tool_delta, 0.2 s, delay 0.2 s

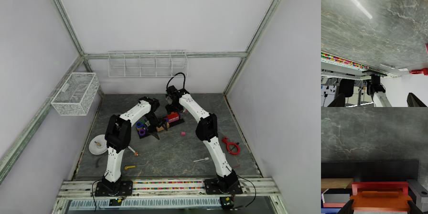R 98 777 595, -9 97 22, 92 0 39, 65. L 17 739 391, 48 77 -41, 63 2 78, 78. Camera 871, 1 77 64, 100 -1 0

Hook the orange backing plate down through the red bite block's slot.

R498500500500500500490 L500500500500500500500
